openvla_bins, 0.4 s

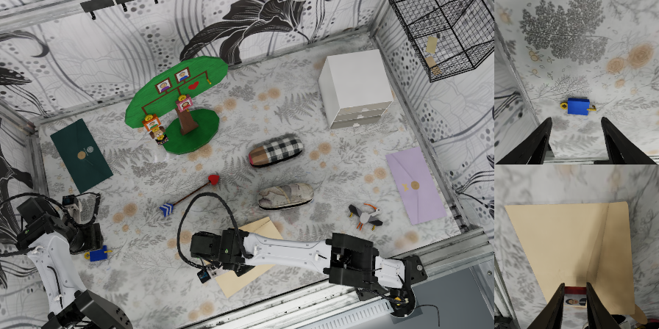R -18 245 1042, 5 28 96, -53 -80 26, 31. L -427 208 1022, 0 26 96, 97 -22 6, 67. Camera 1112, 0 -28 -96

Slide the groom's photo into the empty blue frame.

128 128 128 128 128 128 0 127 128 128 129 127 128 190
